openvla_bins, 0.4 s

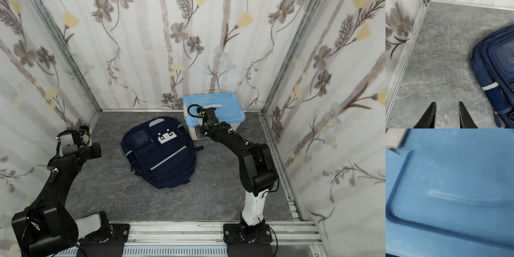R 45 7 955, -25 0 97, 93 -27 24, 0. L -470 97 844, -13 -7 99, 98 -15 12, 30. Camera 880, 1 -63 -77

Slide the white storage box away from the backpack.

128 128 128 128 129 128 0 128 128 128 128 128 128 80
